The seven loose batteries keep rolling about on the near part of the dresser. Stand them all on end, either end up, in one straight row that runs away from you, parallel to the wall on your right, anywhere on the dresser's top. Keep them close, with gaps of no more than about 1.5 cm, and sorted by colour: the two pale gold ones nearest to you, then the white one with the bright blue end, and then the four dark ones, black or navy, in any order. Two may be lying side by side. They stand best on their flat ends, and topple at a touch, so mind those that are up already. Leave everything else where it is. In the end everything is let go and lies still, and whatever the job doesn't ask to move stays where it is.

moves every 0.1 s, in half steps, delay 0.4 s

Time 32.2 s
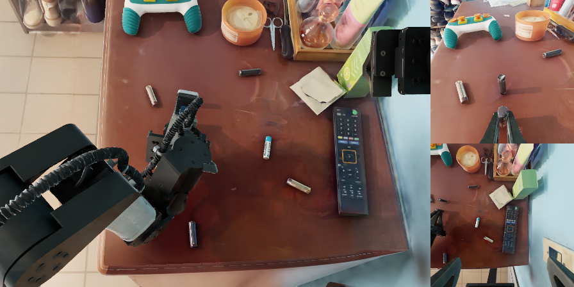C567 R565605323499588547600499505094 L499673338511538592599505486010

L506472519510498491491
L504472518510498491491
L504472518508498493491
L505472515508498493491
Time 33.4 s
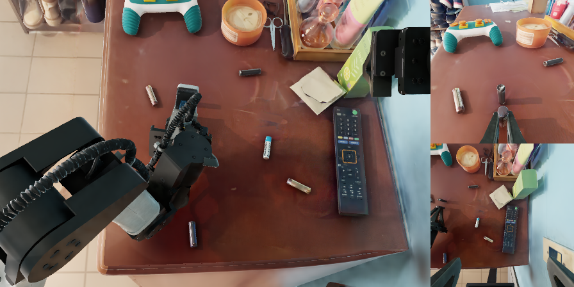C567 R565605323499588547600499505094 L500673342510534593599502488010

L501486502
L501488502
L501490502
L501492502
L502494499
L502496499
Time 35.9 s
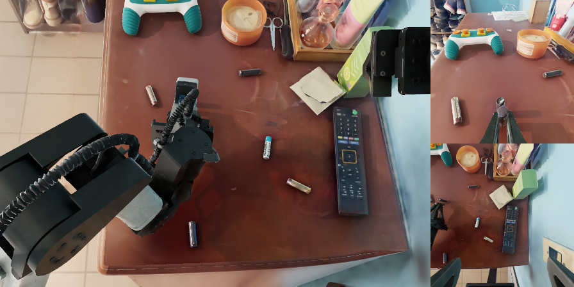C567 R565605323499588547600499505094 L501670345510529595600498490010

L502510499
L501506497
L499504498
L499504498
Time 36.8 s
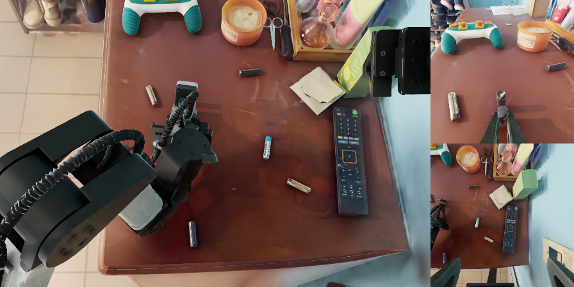C567 R565605323499588547600499505094 L500674345511532594599500489010

L497504499
L499504498
L499504498
L499504498498498501531
L499504498498498501531
L499504498498500501522
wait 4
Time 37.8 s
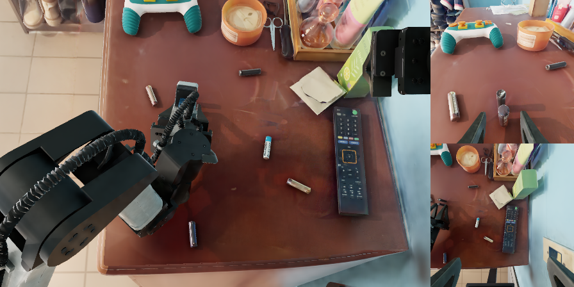C567 R565605323499588547600499505094 L500675345511532594599500489039

hold
hold
hold
hold
L500496500
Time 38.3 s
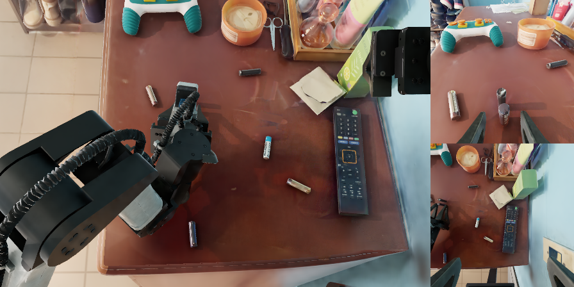C567 R565605323499588547600499505094 L500675344510533594599501489039

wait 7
R496506506496490501489 L499488490
R490514509491482505489 L497480478
R481528521486468502483 L493460464
R473538528482458502489 L494442454
R463546535480450498484 L478434459497502499500
R454550540480446498489 L457440465492502502500
R460534527487458498494 L457468478489500506500
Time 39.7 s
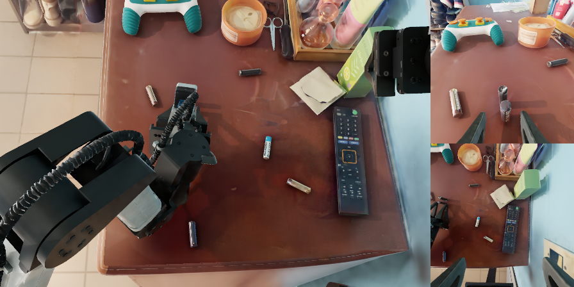C567 R564607325496590544599500510079 L499674342511534594599501488039

R466530524489462497488 L444484482483506507500
R469526522491466497488 L433496480478510509500
R465532528491462497494 L417494476476514510500
R464542531488462495489 L419486476476518510500
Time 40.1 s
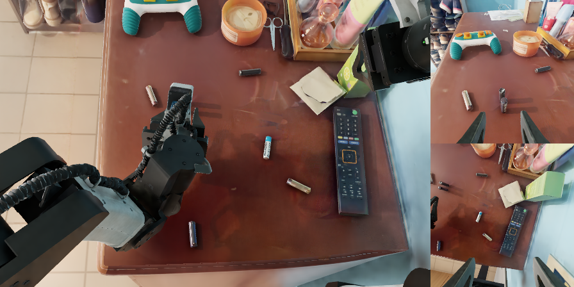C567 R560616331489594532595501531063 L497661337514532594599498486039

R464542532488462495489 L424492474475524512500
R465538536490462495494 L428502471471526515500
R465542543491458492488 L429510468468530517494
R465548543491456490488 L432512465466532517494
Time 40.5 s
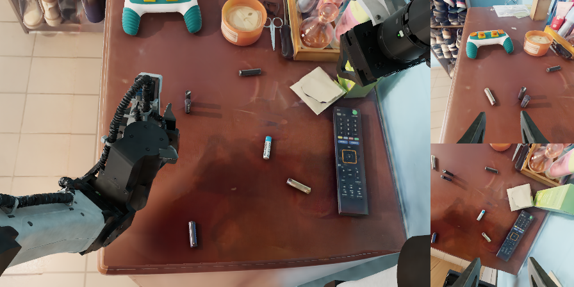C567 R556621334487596525590501544049 L486657336515539591599497486039

R471540534493462490494 L452514467471530514500
R472544538492460488500 L466502473475532512500
R472548543491456484500 L471490480476532510500
R479538534494464487500 L479486488483526507500
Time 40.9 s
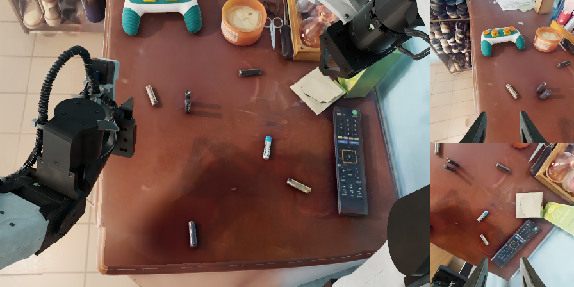C567 R551629340485598516580503560033 L471653334518548586598497481035

R477550533491462484500 L488484489489524506500
R477552533490458482500 L496490487489524506500
R480540529493466485500 L499488492493520504500
R478550528489462485500 L500482500499514504500
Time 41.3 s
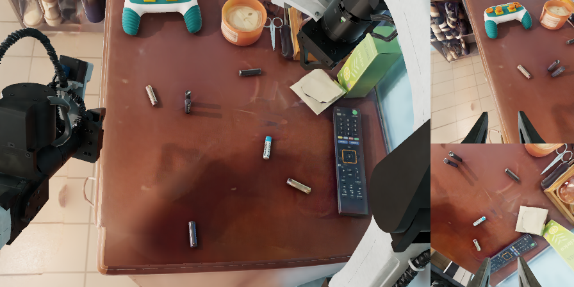C567 R545636347486599509567503574030 L461654331522561576596498473034

R478554530488458481500 L506484500503512503500
R483542526491466484500 L507484502503510501500
R478554517486462481500 L506482504504508501500
R480558517485458480500 L504482507504506501500
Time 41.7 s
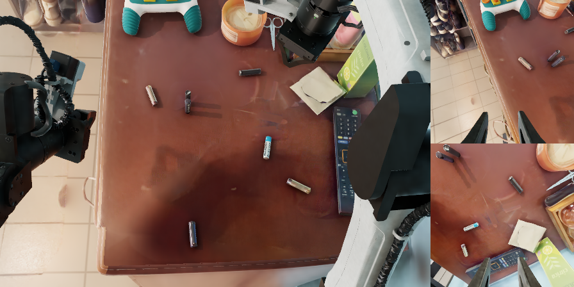C567 R541644352491599504554501584030 L459654329527566570594497467034

R486544515488466483500 L502482508506504500500
R485556511487462479500 L500486506
R484556509486460477500 L499492503
R488546510487466479500 L501494502
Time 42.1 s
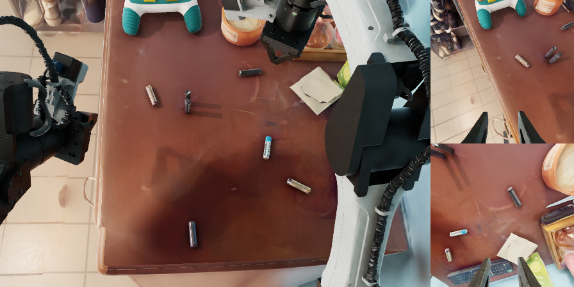C567 R536651359497600502539499592030 L459654329528567569593497464034

R489550506487464479500 L501494502
R496546499486466477500 L501496502
R497542499487466479500
R499534496488474483500
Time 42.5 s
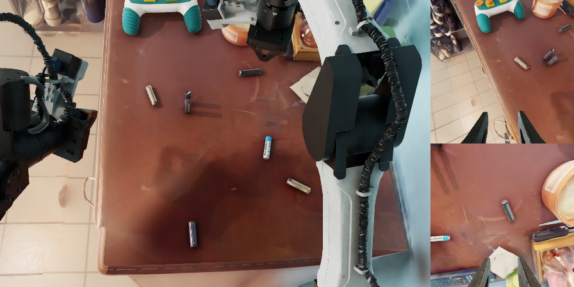C567 R532658365503600502522497598030 L459653329529566569593498462034

R501532491488474483500
R505528490488476483500
R504528492490476482500
R501530496491478484500
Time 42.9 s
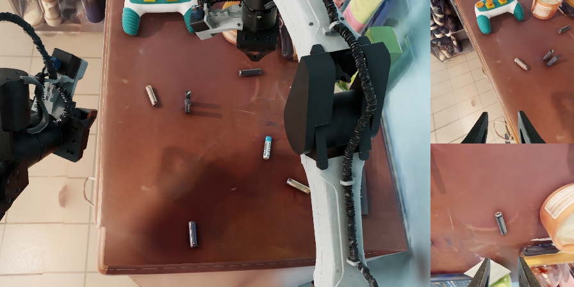C567 R529664369510599502507497600030 L459652329529566569593498462034

R501528496491482486500
R501528497494482487500
R503528497494480487500
R503528497494482487500
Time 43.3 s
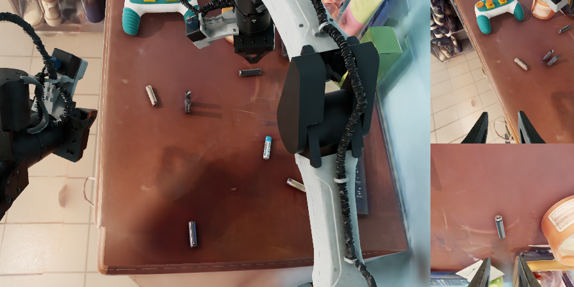C567 R529667369515599502497498600030 L459652329529566570593498462034

R505528490492486488500
R506526486491490490500
R507526483491494490500
R506520486491496490500
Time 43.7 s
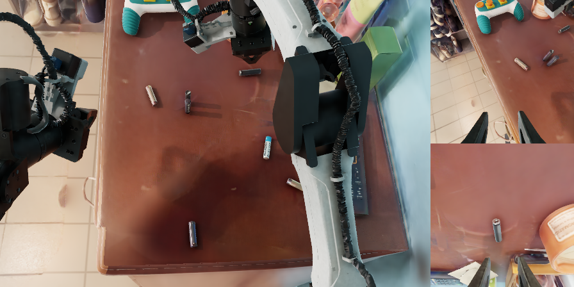C567 R528668370517598504490498599030 L459652329529566570593498462034

R506516486491496492500
R504514486491496492500
R505512488492498494500
R505510488492498496500
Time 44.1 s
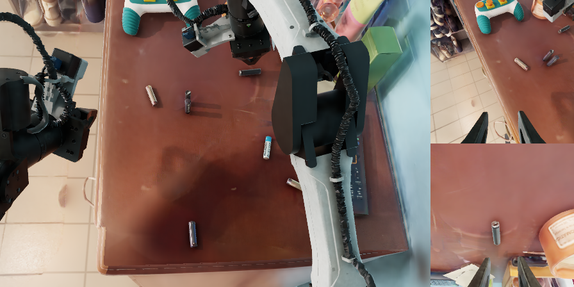C567 R528670370519598505487498599030 L459652329529566570593498462034

R505504490
R503496495
R501494497
R501494497
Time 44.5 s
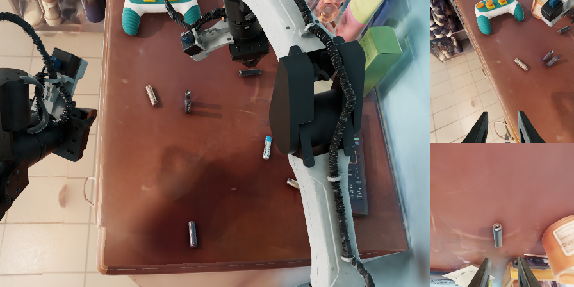C567 R529672370521598503485500599030 L459652329529565570593498462034

R501496502
hold
hold
hold
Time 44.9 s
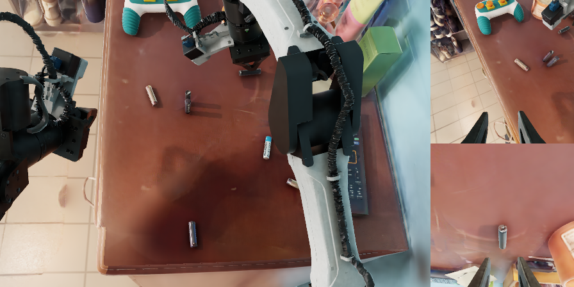C567 R529672368522597501484503599030 L459652330529565570593498462034

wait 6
R497512499501502497500
R495526497502502493500
R497526497502504493500
R495536497503502491500
R496538501504504492500
R499538503504504492500
R499534504506504492500
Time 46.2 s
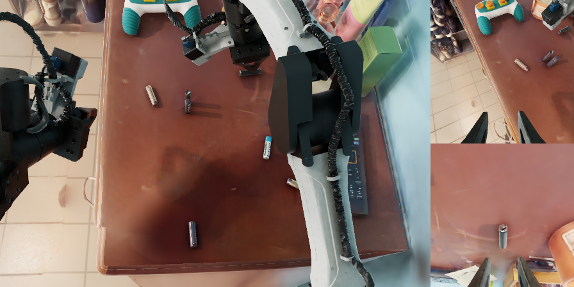C567 R529673368523597501484503599030 L459652330529565570593498462034

R499536504504504492500
R498536501504504492500
R498536501503504495500
R500540500503504495500
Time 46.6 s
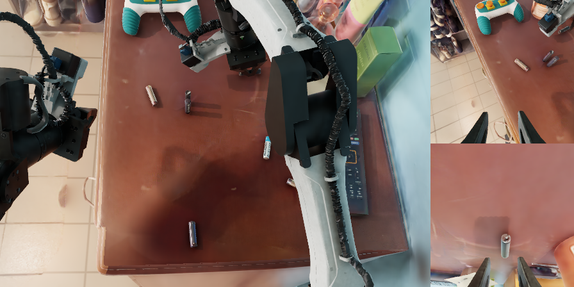C567 R529676368526596501484503599030 L459652330529565570593498462034

R500538500503504495500
R500534500501504496500
R498528501501504496500
R498524501
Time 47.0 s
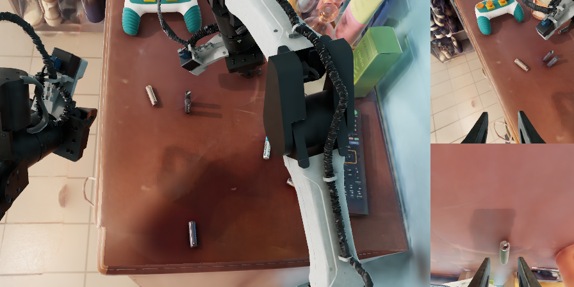C567 R529678368528596502484503599030 L459652330529565570593498462034

R496520501
R496516501
R496514501
R496514501
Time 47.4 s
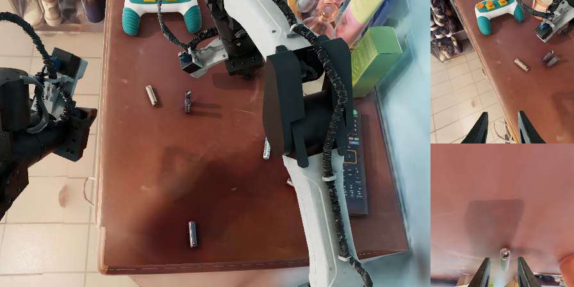C567 R529680368530596502484503599030 L459652330529565570593498462034

R500514500
R500514500
R501514497
R501512497
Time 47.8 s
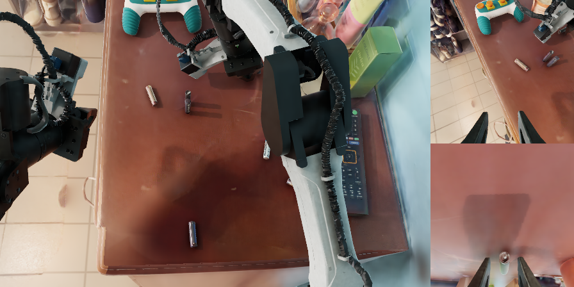C567 R529681368530595503485502599030 L459652330529565570593498462034

R501512497
R501512497
R501512497
R501512497
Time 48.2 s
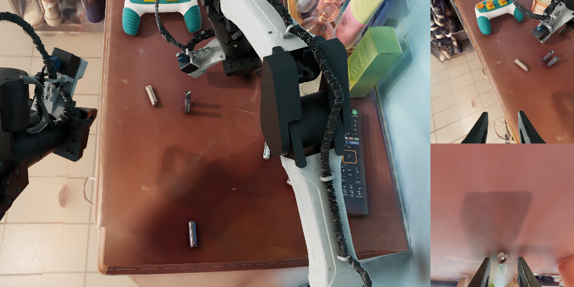C567 R529681368531595503485501599030 L459652330529565570593498462034

R501512496
R499512496
R499512496
R499512496
R497512497
R496512495
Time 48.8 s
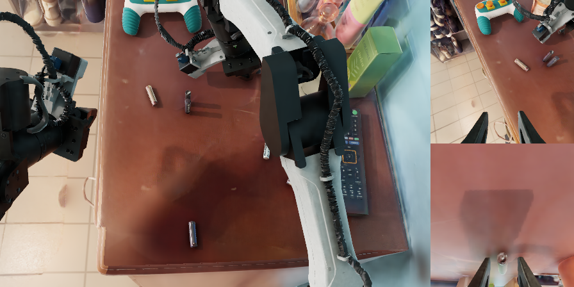C567 R529681368532595504485501599030 L459652330529565570593498462034

R496506495
R496502495
R496502495497500505470
R497502497497500505470
R497502490495500504489
R497502490495500504491
R496502489495500504491
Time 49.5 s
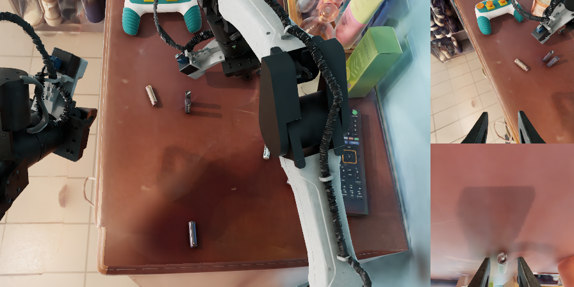C567 R528681369532594505485500599011 L459652330529565570593498462034

R496502489495500504491
R497486490494500506491
R497470490493500511491
R494464487492500520491
R493460485490500528491
R487452479490500541491
R481446473488502554491
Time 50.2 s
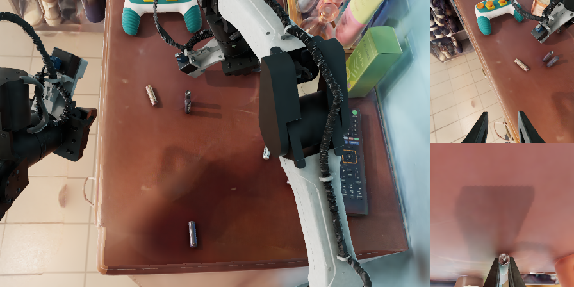C567 R528681369532595505485500599010 L459652330529565570593498462034

R474444466488502561491
R466440465489502564491
R459436465494502565491
R454432467496502566491
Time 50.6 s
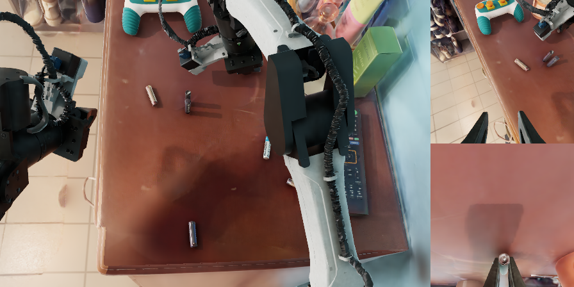C567 R528680369523597502486501599010 L459652330529565570593498462034

R450430470499504568491
R450426474502508566491
R451422478505510568491
R452420480507512567491
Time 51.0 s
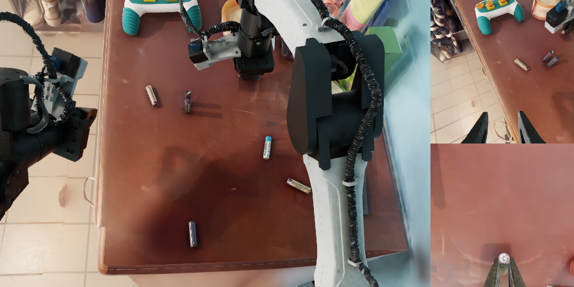C567 R527679364498600495491505599010 L459652330529565570593498462034

R451416486511516566491
R453412490514520563491
R452410494518524562491
R454406500521528560491
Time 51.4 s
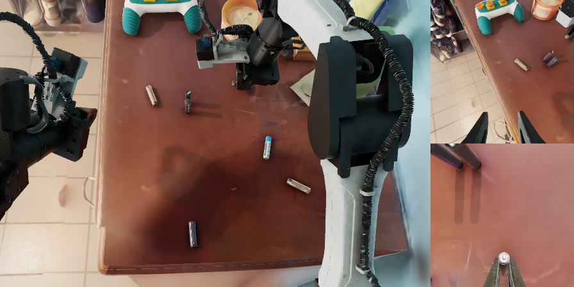C567 R523677358471595491496508600010 L459652330529565570593498462034

R456402506525532557491
R458398513528536556491
R459394522532538553491
R462390525535540552491
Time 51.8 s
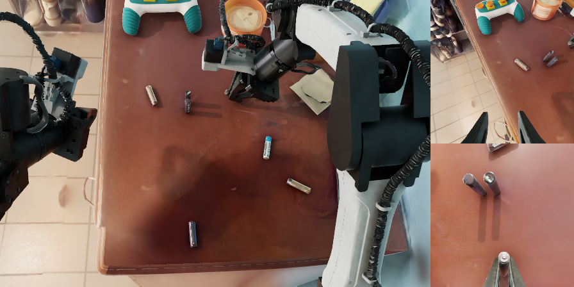C567 R518676351447585493505511599010 L459652330529565570593498462034

R464386531539542549491
R462382533542544545491
R461380536544546540491
R462378537546546538491
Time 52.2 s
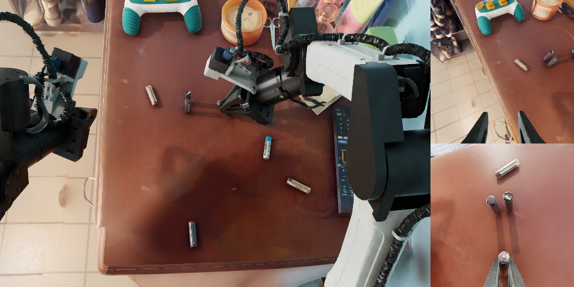C567 R514675344432573506522513597010 L459652330529565570593498462034

R462382537546548533491
R467388542547552529491
R471394541548556525491
R474396544547560523491
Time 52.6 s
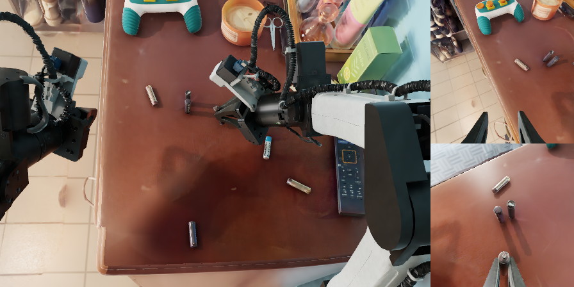C567 R511672340426562527543512590010 L459652330529565570593498462034

R479396545549562522491
R481398546549566522491
R485402545548566520491
R487408546546566519491
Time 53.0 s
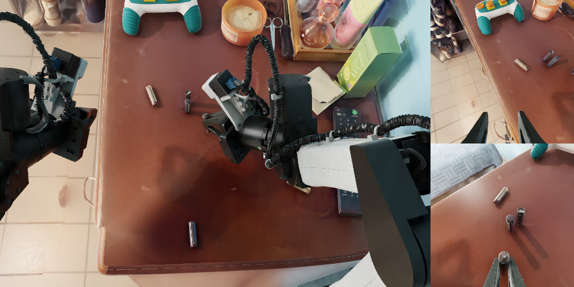C567 R506672336431555546561510579010 L459652330529565570593498462034

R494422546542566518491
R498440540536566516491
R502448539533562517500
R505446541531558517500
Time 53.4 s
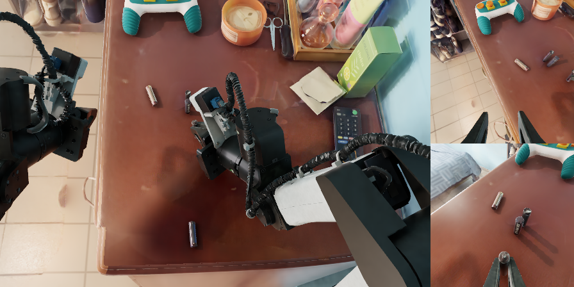C567 R502672334444550566577503563010 L459652330529565570593498462034

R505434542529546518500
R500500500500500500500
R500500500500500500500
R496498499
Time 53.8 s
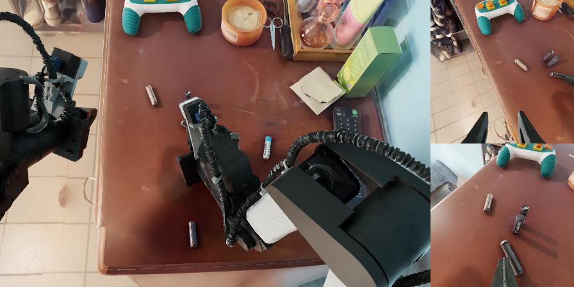C567 R500676333466547581591496541000 L459652330529565570593498462034

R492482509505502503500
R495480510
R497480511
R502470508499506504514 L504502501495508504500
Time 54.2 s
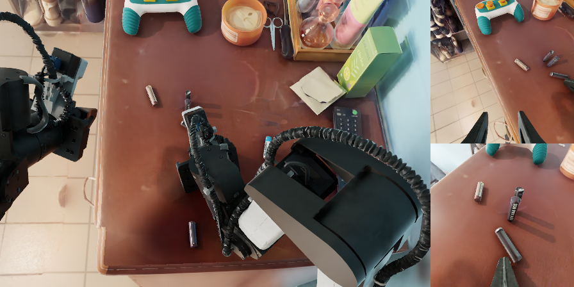C567 R502679332469549582592495538000 L459652330529565570593498462034

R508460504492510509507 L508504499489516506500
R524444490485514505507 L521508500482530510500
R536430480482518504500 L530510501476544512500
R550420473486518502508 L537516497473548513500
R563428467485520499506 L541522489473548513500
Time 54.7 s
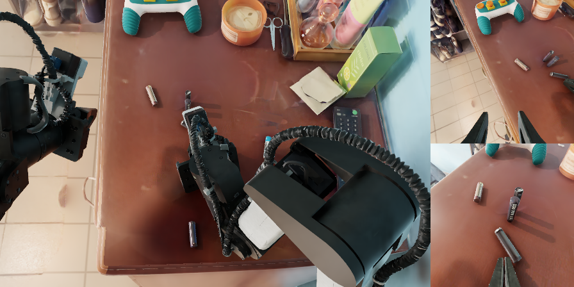C567 R502679332470549582593495537006 L459652330529566570593499462034

R569446465484520495500 L540524481475544512500
R576452461483520493506 L539526479475542512500
R580452460483520493505 L544524480475544512500
R576448463486518496500 L543522482476542512500
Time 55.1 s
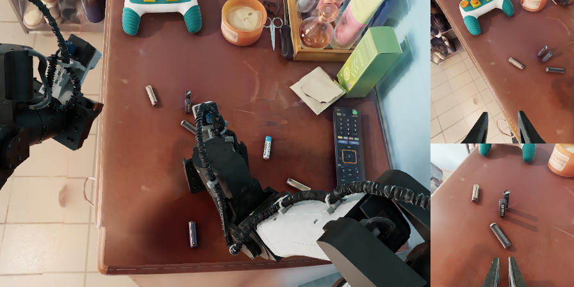C567 R507671328474556578595500532013 L462651332535572560586501449034

R574444462487518498506 L542522480476542512500
R571440460487518498506 L543524478475544514500
R562434463488514502500 L541522478475542514500
R560428464489516504505 L543524478476544516500
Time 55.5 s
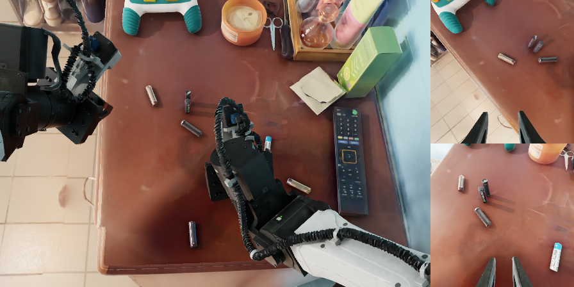C567 R517666321482565574597499525019 L466653333538579548577502436034

R562430459484516503505 L540526475474546519500
R546440466489512504500 L531526473476540516500
R540444468489510504500 L529530474475542521500
R538448469489510506500 L529532474475544527500
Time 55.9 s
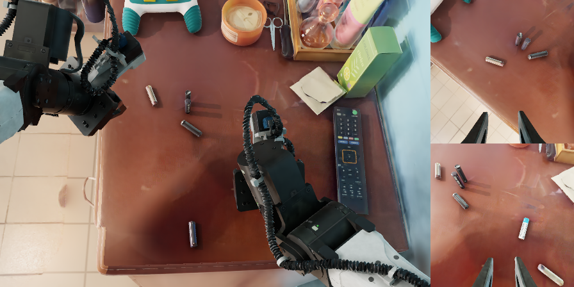C567 R529661314491572568599497516026 L471654334539585536565503424034

R534444476494512506500 L537532478476550531500
R524442484498510507500 L536534474477552533500
R510450491502504508500 L529536472477552535500
R504454499507502508500 L526538469476552537500
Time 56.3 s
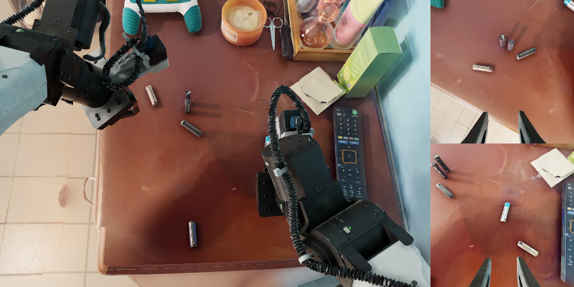C567 R538658308498580560600496509029 L477655334538589524550503413034

R499456504511502509500 L524538469479552538500
R495454510515500508500 L524538469479552540500
R494450513518500509500 L519538469482552542500
R494450514518500509500 L517538469482552542500
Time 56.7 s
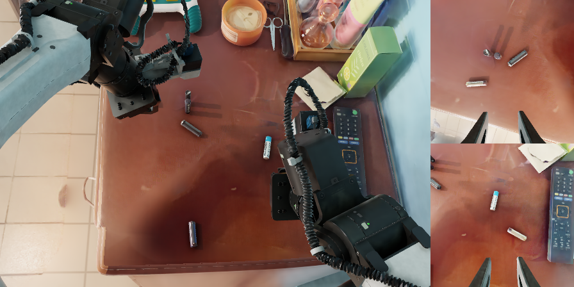C567 R542656305501585553600496504029 L485657336530594514528505404034

R494456513515500508500 L516540470484552543500
R497474509510500505500 L514540470484552543500
R499492503 L512542471487552544500
L506540473489550544500
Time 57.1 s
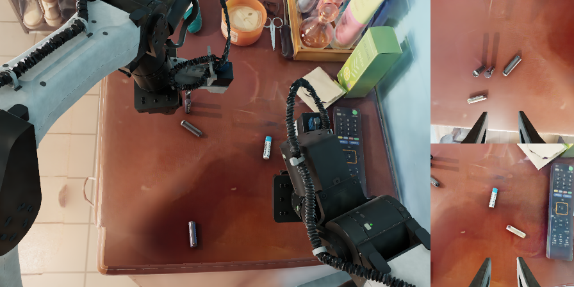C567 R542655304501584554600497504029 L492659337517598508505507400034

L495536472486538536500
L490534474488536535500
L486534477490534535500
L490534476490534535500
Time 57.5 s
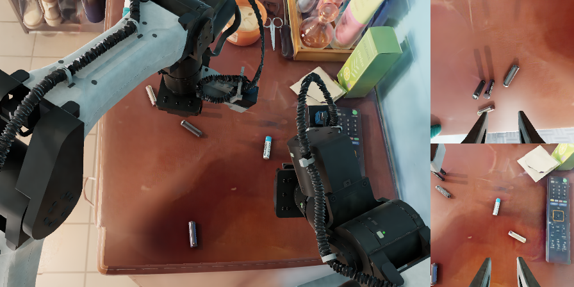C567 R541650306498581558600499504029 L499662338504600508480508402034

L490532474488528529500
L486532475488528529500
L483532478491530530500
L483534478490528528500
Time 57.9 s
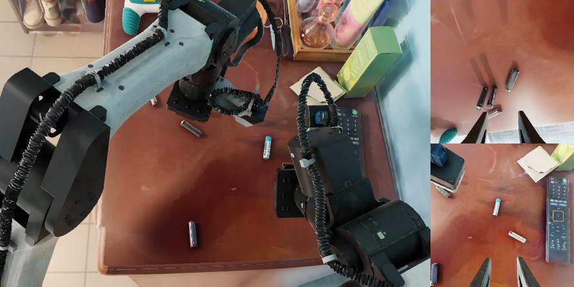C567 R541650306498581558600499504029 L502664338494599511463508407034

L484538478490528528500
L483542478491526526500
L481542481491520524500
L480542477488514521500
